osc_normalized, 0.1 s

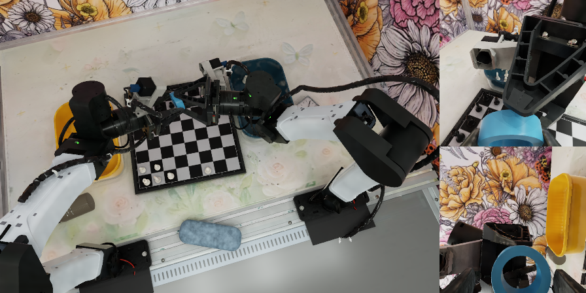R 303 21 199, 31 95 0, 0 0 -100, 71. L 305 40 193, 25 -92 -29, -96 -26 2, 47. Camera -3 14 792, 28 -8 -96, -27 -96 0

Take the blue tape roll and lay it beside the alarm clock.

[0.000, 0.002, 0.003, 0.005, -0.003, 0.007, -0.53, 0.000, 0.000, 0.000, 0.000, 0.000, 0.000, 0.94]
